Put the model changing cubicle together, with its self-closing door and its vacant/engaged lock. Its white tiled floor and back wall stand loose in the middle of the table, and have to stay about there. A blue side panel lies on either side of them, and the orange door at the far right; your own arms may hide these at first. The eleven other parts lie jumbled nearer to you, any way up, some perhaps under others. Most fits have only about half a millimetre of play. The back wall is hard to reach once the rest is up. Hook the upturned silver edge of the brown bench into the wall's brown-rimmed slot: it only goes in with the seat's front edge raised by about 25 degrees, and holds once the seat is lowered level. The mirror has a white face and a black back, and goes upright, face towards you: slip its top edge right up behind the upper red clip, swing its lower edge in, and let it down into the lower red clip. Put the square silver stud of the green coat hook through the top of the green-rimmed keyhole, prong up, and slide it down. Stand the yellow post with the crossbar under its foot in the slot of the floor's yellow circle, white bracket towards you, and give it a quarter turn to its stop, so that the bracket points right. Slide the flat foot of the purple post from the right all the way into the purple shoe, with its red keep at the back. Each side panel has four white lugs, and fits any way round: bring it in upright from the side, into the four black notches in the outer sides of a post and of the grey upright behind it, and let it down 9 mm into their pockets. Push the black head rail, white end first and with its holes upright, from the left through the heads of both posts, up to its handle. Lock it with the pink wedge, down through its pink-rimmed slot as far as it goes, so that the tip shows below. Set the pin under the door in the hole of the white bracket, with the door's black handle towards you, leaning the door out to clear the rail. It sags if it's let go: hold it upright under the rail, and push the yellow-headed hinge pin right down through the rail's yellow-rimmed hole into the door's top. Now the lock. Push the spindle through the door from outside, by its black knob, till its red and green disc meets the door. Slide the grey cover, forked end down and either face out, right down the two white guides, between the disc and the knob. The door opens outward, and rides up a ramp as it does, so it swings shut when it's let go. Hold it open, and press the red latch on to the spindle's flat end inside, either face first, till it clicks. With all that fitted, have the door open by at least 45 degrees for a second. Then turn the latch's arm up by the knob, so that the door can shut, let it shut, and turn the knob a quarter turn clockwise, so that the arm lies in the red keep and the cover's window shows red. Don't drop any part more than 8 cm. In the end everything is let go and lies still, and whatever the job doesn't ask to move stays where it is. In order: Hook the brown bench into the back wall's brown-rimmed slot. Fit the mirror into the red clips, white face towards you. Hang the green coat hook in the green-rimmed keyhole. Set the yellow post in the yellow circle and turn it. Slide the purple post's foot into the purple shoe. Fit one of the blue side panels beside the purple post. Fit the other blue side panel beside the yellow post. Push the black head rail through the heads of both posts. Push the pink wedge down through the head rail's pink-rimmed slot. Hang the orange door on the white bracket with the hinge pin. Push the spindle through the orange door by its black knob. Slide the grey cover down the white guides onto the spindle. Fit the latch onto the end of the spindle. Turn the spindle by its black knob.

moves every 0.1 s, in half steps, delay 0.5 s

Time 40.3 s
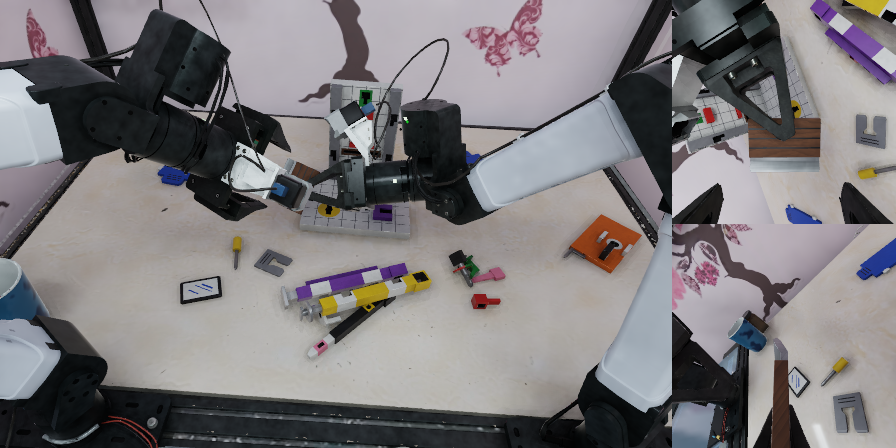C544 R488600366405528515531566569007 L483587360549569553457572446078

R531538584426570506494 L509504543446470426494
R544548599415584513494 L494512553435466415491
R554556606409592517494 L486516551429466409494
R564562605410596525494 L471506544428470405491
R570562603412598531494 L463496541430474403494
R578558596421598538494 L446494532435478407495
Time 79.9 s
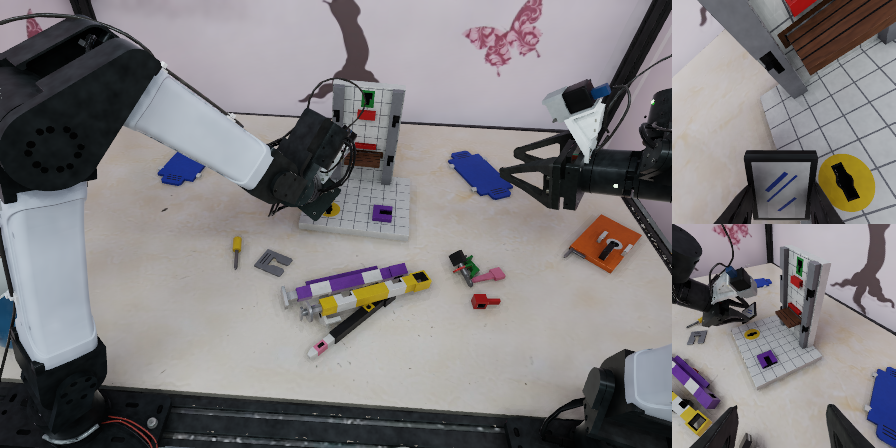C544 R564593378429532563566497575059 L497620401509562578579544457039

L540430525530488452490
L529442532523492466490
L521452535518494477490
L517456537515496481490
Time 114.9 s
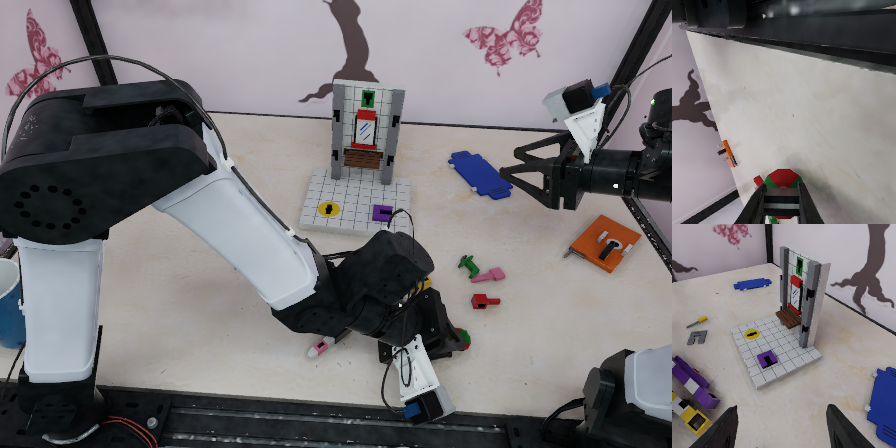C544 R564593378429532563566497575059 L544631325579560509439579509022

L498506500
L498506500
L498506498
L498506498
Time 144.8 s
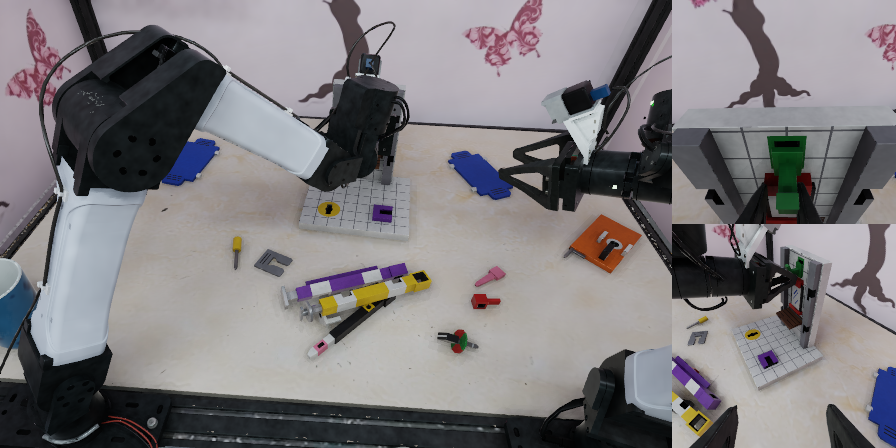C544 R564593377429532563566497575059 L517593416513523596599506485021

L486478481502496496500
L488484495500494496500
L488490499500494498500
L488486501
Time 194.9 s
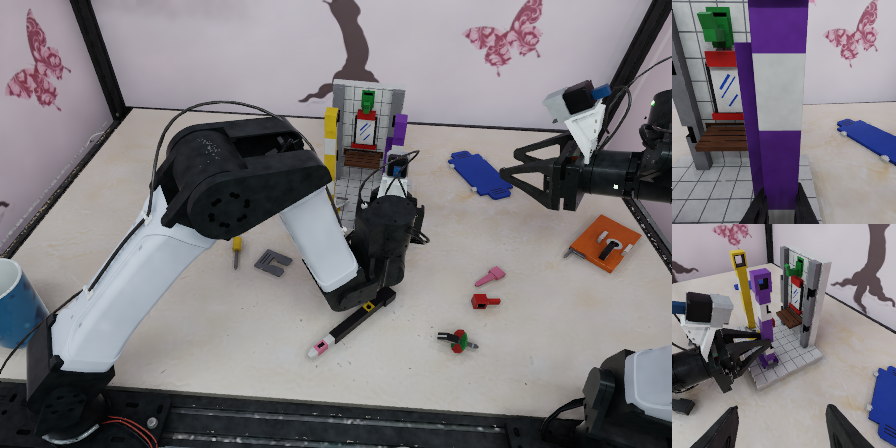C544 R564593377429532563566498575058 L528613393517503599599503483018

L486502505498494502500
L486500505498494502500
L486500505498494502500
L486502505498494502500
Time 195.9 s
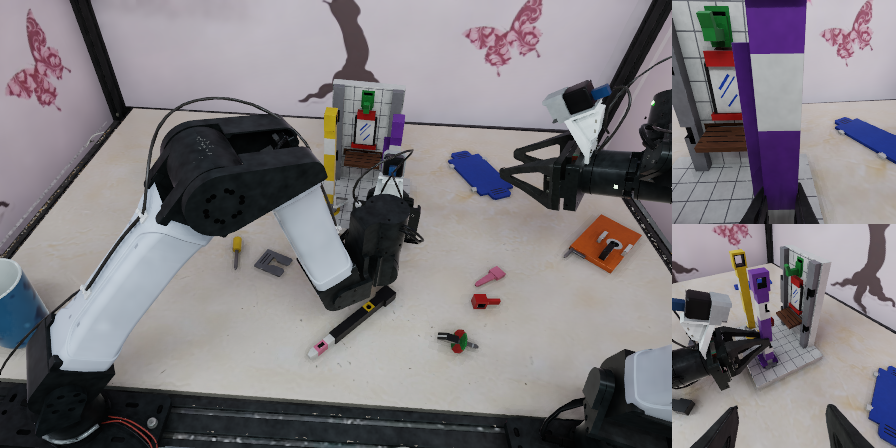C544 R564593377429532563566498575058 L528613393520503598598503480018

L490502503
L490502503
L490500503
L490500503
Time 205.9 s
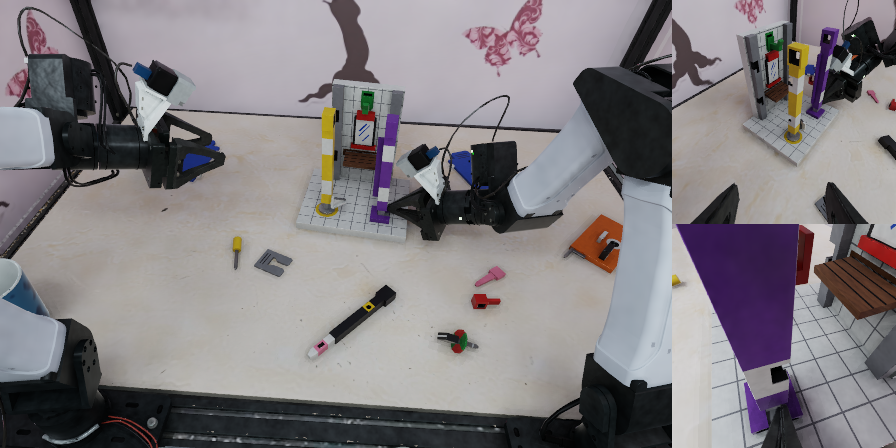C544 R528632395423542548552497585000 L459588380583534545547503412058

R517498483
R517496485
R517494487
R515492489
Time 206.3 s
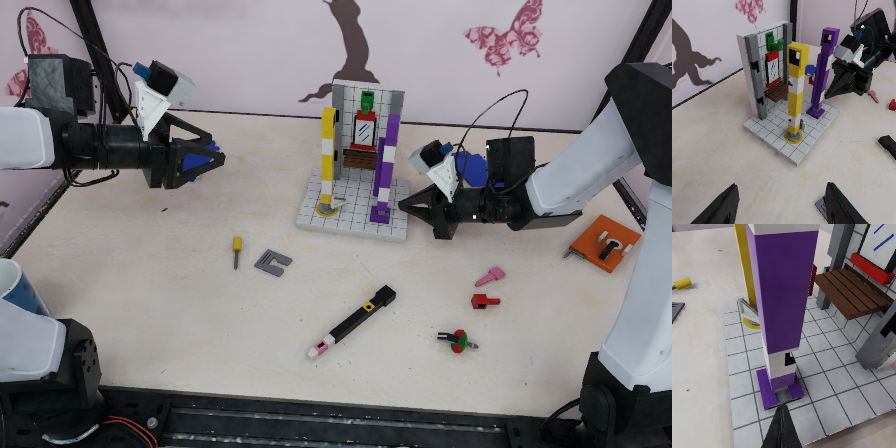C544 R531627392423541549552495585000 L459588380583534545547503412058

R510490495
R504492498
hold
hold
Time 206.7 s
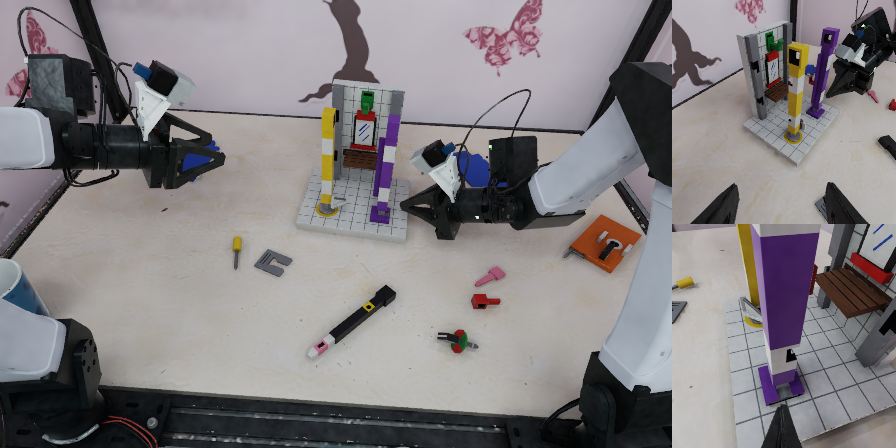C544 R532627391423542548552496586000 L459588380583534545547503412058

hold
hold
R511510513492508497514
R522520524483516491508
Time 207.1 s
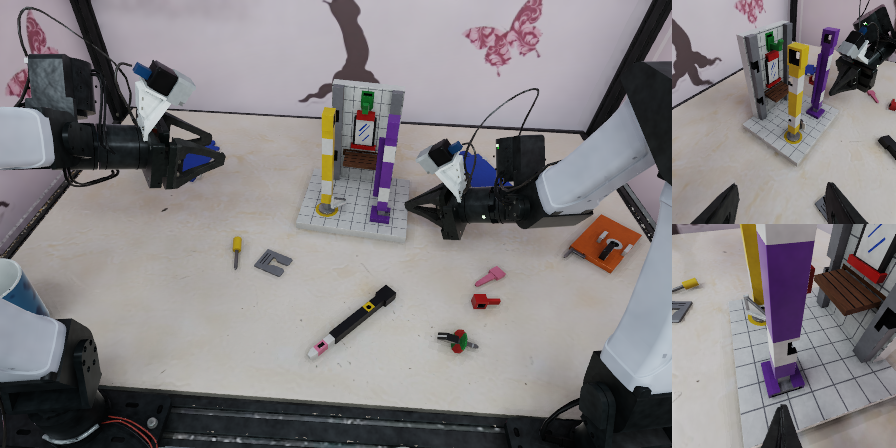C544 R534626390423542548551496586000 L459588380583534545547503412058

R546528553473530484522
R567532583468542476514
R595534607461554469535
R613548612453562464525
R626556597445566462538
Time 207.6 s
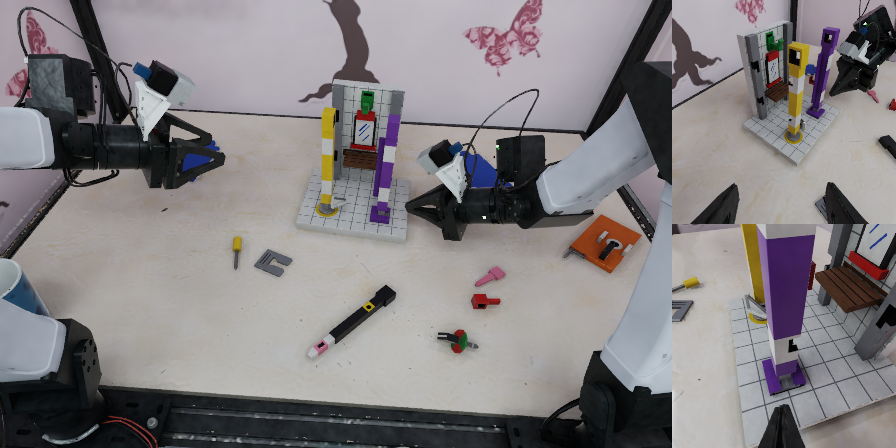C544 R534627390423543547552498586006 L459588380582534545547503412058

R633556582445566462525
R637548564445564462529
R640542551449564462517
R631532538455556465514
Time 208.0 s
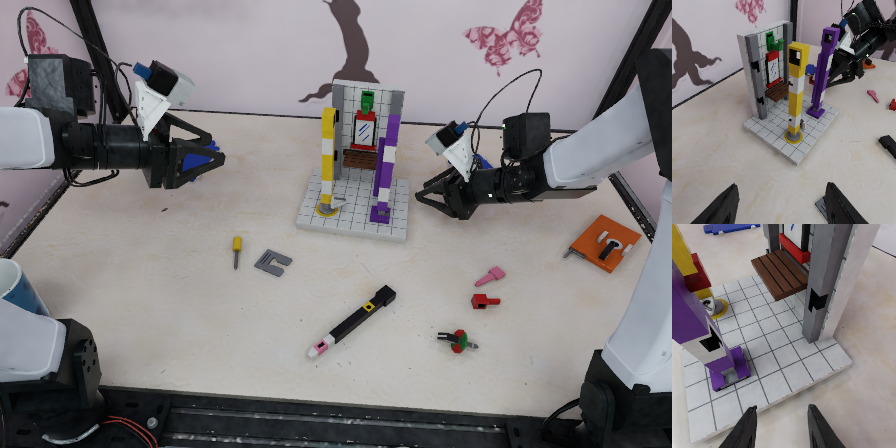C544 R544626402437554555566500575041 L459588380582534545547503412058

R619526529461550469506
R588522521472538476500
R564518521481526483500
R537522509485516489500
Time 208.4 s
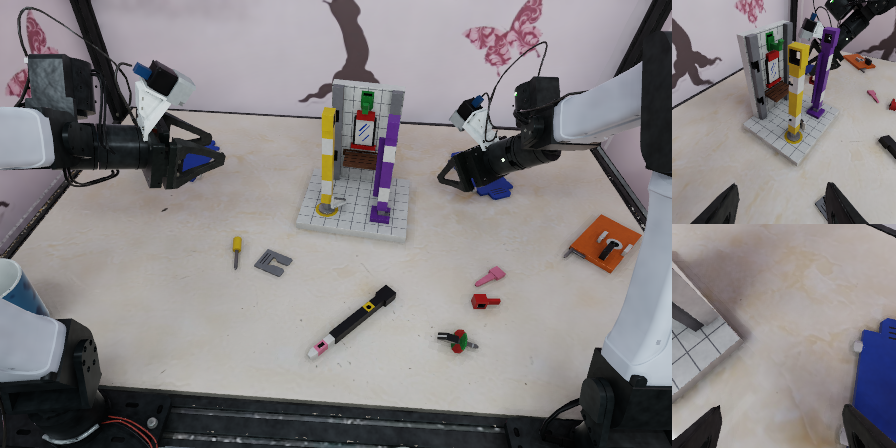C544 R564628417464573558585500553084 L459588380582534545547503412058

R523522506489512493500
R514524503491508493500
R511522507494508494500
R511520509496506494500
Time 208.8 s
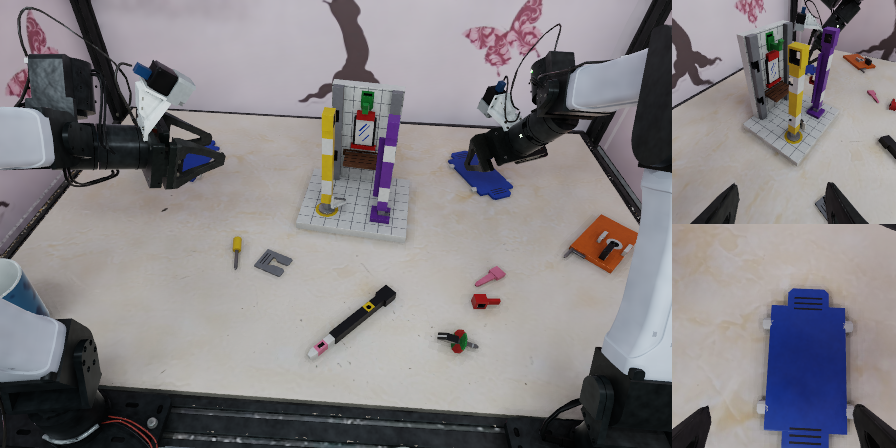C544 R580626423486583553594495534093 L459588380582534545547503412058

R509518509496506496500
R507516510498506496500
R504510506
R502502504
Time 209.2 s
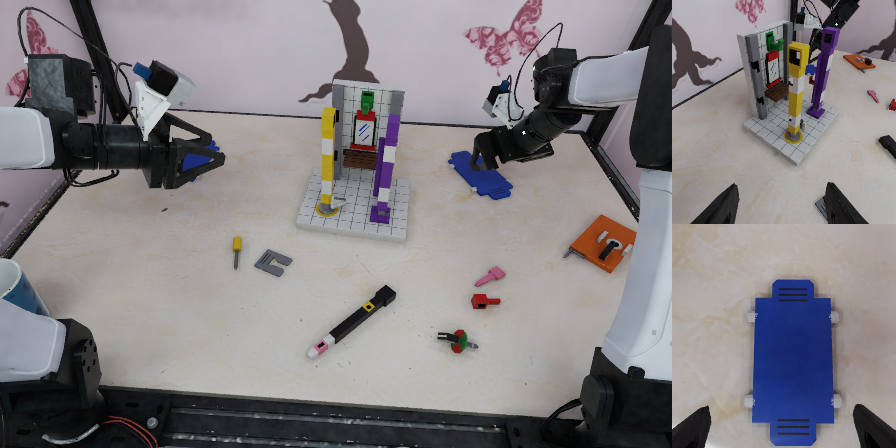C544 R583627423489585551595494531093 L459588380582534545547503412058

R500496504
R498496504
R498496504
R500496504
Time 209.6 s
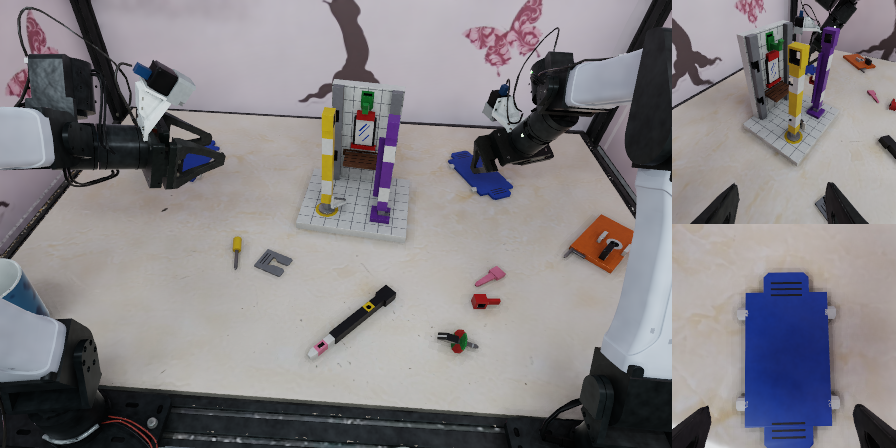C544 R584629424492587549596493529093 L459588380582534545547503412058

R500496504
R498496504
R498498502
R498498502
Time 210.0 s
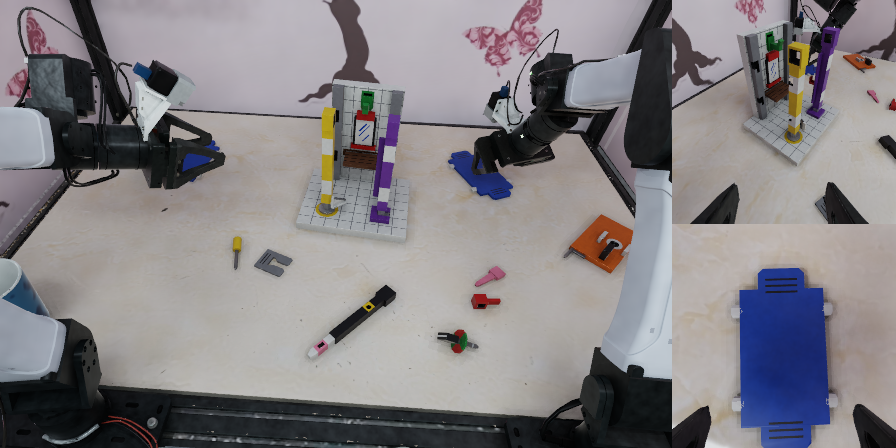C544 R584629424493587549596492527093 L459588380582534545547503412058

hold
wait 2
R499504508
R497508518500496500500
R494524531
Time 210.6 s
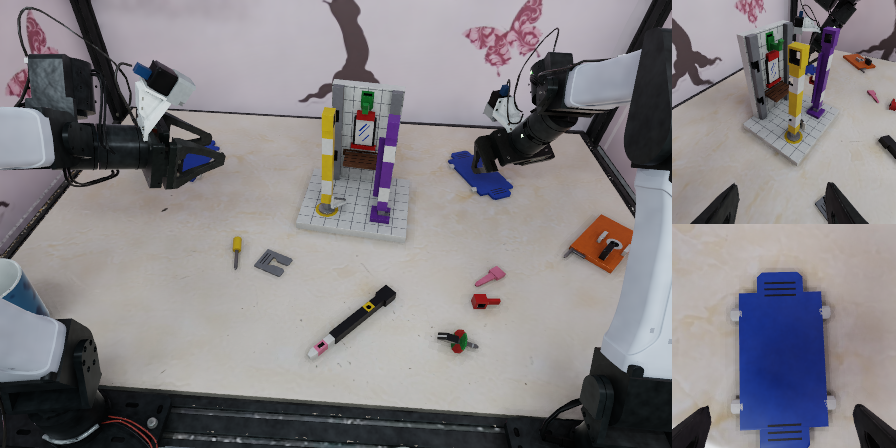C544 R585629424493586550596492527093 L459588380582534545547503412058

R491542533
R488554525
R484556521
R483540513
R483524511
R487510507
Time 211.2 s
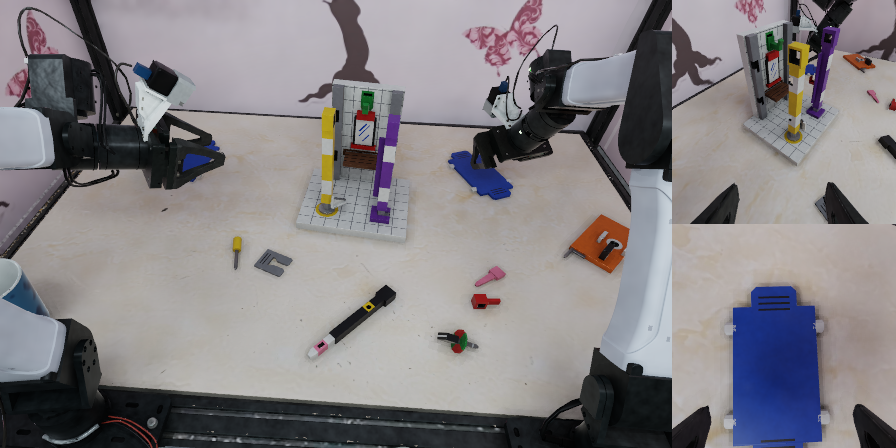C544 R585630428493586551596491527093 L459588380582534545547503412058

R488504505
R490506503
R490506501
R490508499
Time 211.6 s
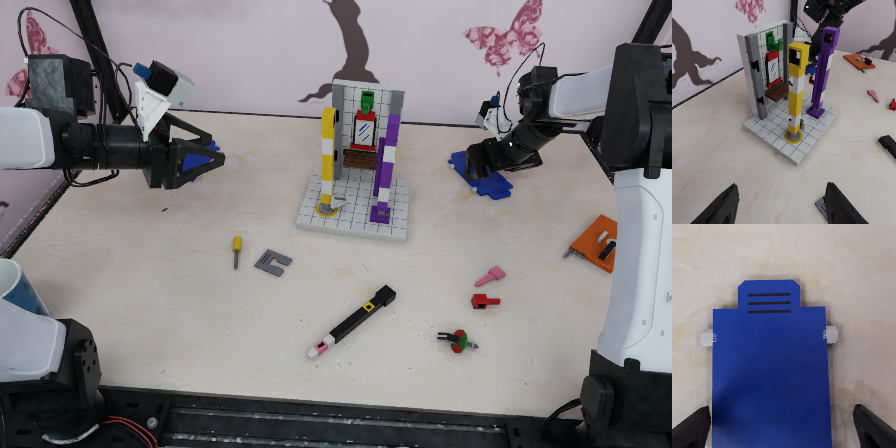C544 R584638431493587549596492528093 L459588380582534545547503412058

R492506499
R494504498
hold
hold
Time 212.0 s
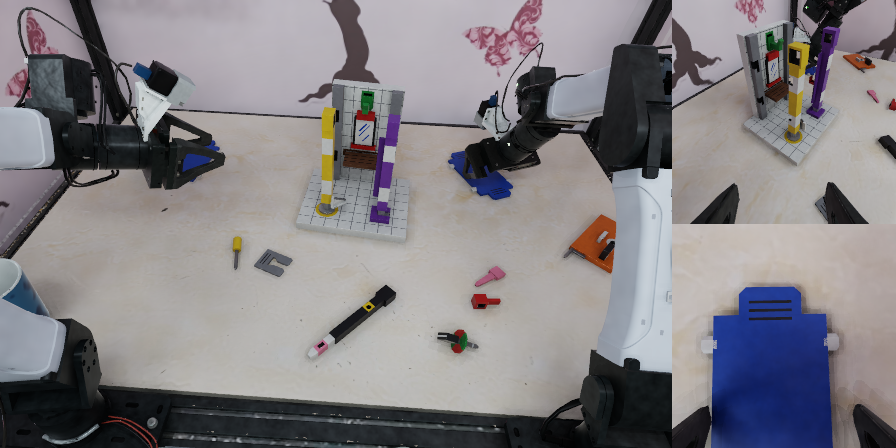C544 R584638432493586550596492528093 L459588380582534545547503412058

hold
hold
R502502500498500500460
R502502500498500500460
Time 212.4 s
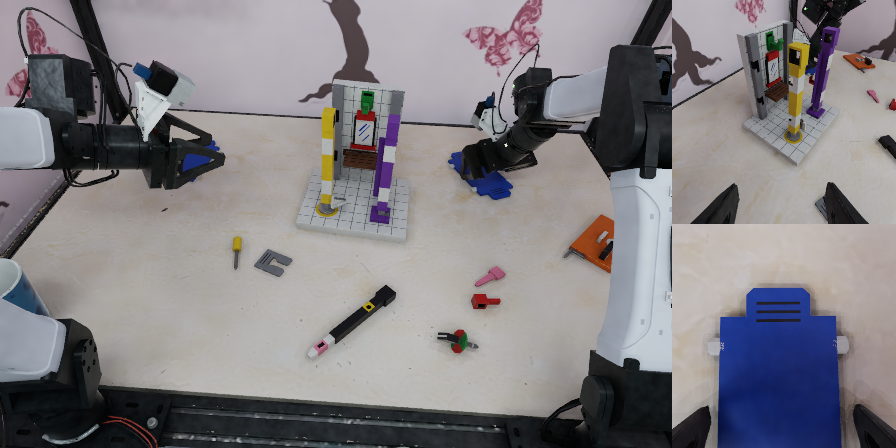C544 R582639432492586550595492529093 L459588380582534545547503412058

R502502500498500500460
R502502496498500500460
R502500496500500498460
hold
hold
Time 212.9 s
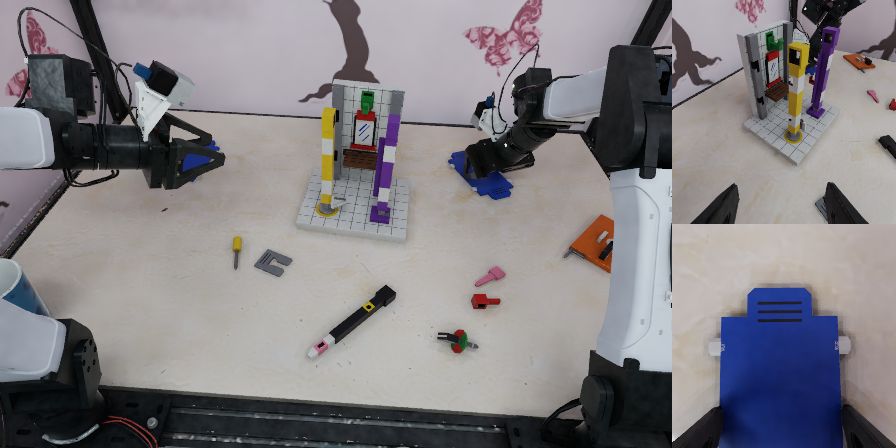C544 R582639432492586550595492529078 L459588380582534545547503412058

hold
hold
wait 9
R500502496
R499496492496500500490
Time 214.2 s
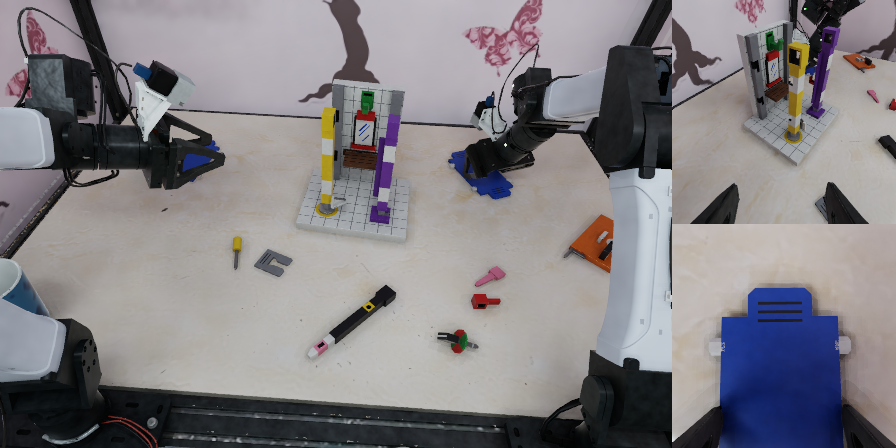C544 R582639432492586550595492529078 L459588380582534545547503412058

R499490488492500501490
R497470486492498501490
R497450482492496501490
R490428475494482498490
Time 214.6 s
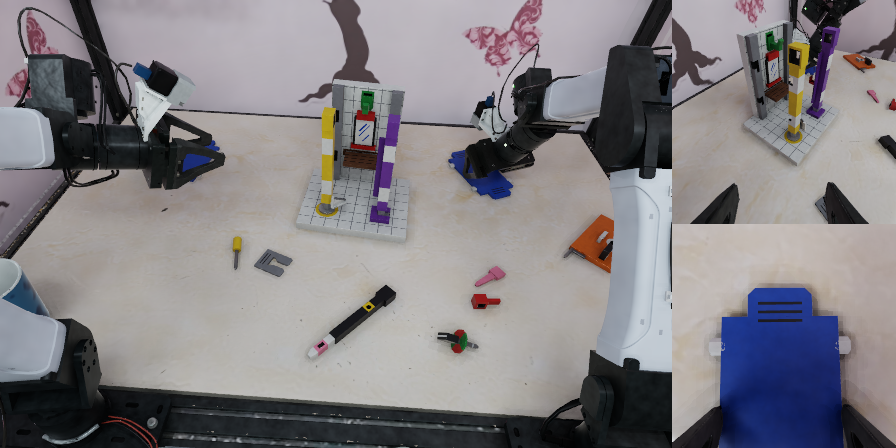C544 R582639432492586550595492529078 L459588380582534545547503412058

R484412469498468496490
R467420436502432496490
R453432409508402497490
R442448378512384503490
R439468356511378509490
R447478364513392515490
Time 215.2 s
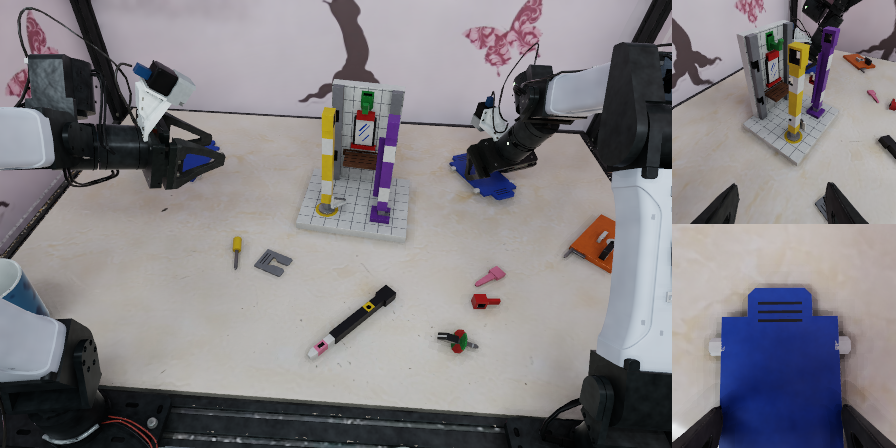C544 R582637428492589544594492532078 L459588380582534545547503412058

R455478379516406519490
R468482426515438517490
R477488466513464515490
R488498495511484513490
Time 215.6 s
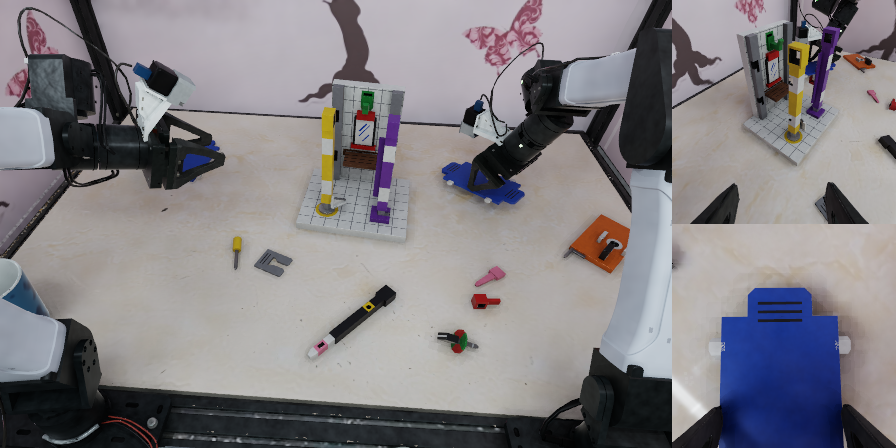C544 R576632413478591536572490569078 L459588380582534545547503412058

R492506505509494511490
R495508508507498512490
R495508508505500512490
R495508508503500512490
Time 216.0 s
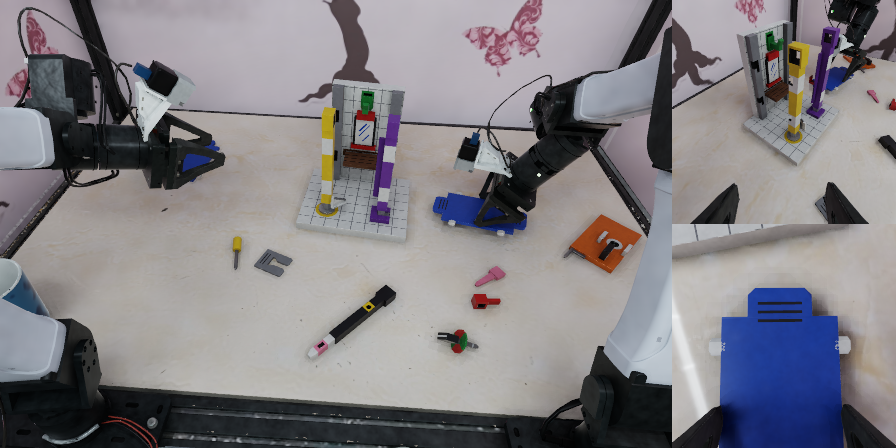C544 R571634395462589524538491592078 L459588380582534545547503412058

R494510506501500512490
R494510504499500512490
R494512500497500512490
R492512501495502512490
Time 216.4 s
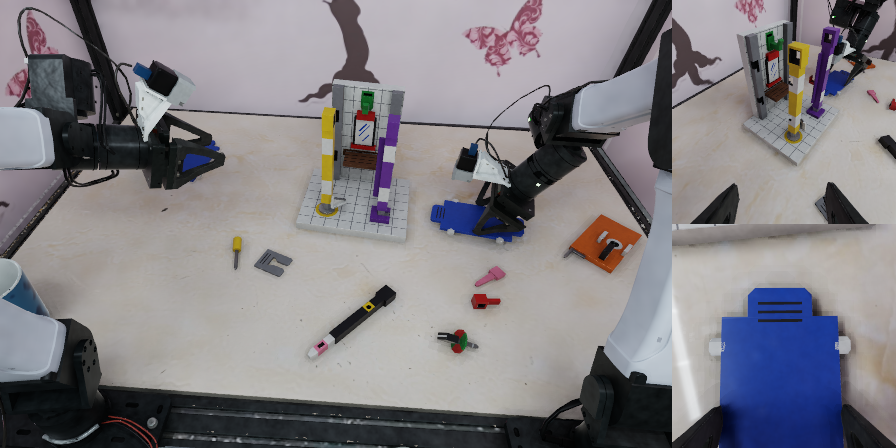C544 R571636394460588525534489593078 L459588380582534545547503412058

R492508499495502512490
R494508498495502512490
R494508498495500512490
R494508498495500512490
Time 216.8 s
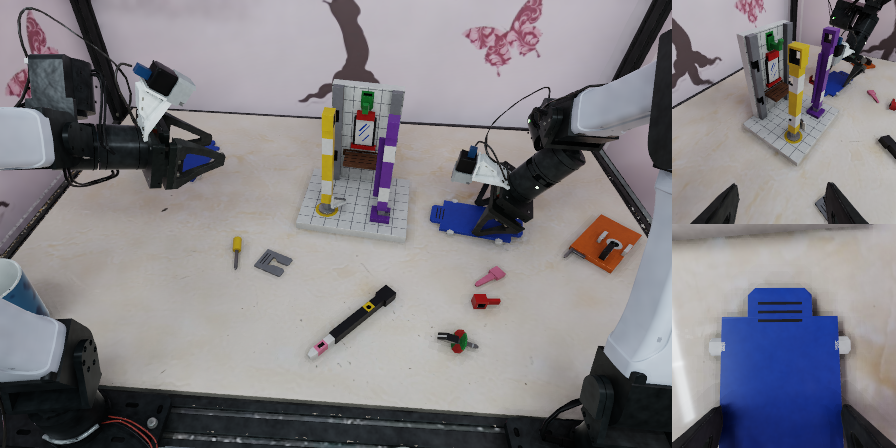C544 R571637394460588526533487593078 L459588380582534545547503412058

R494508498495502512490
R496506500497502508490
hold
hold
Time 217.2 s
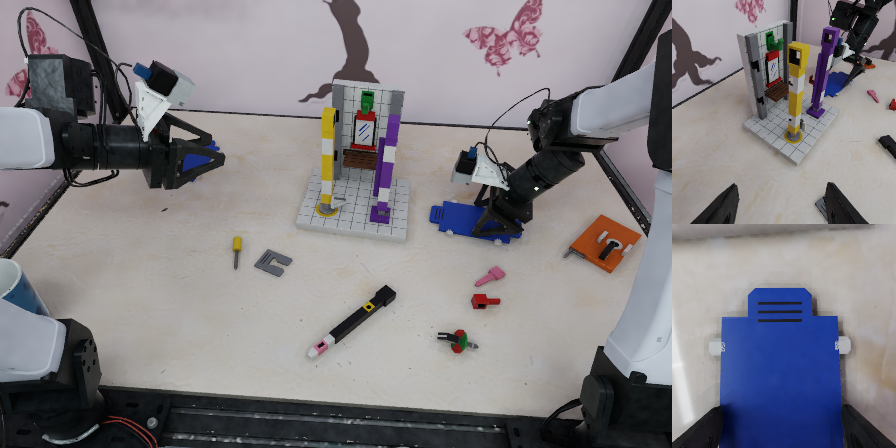C544 R570638394460588527533487593078 L459588380582534545547503412058

hold
hold
R500500502498500500514
R500500502498500500514
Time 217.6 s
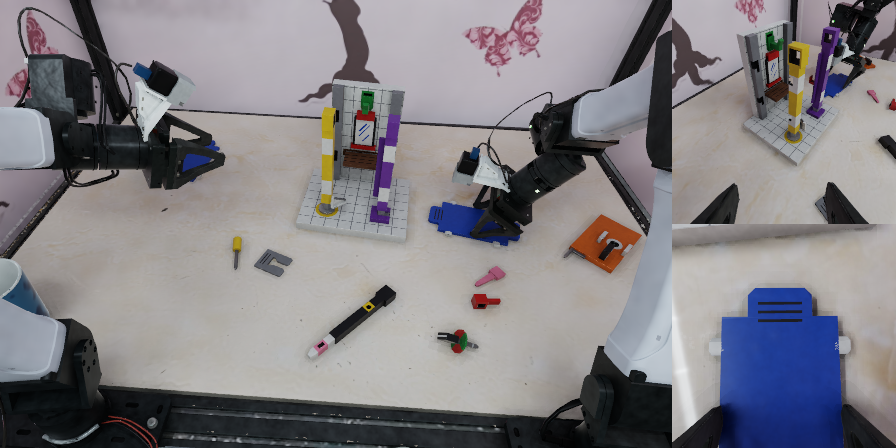C544 R570639394456586526535490593078 L459588380582534545547503412058

R500500502500500500513
R500494500
R502494500
R502494500
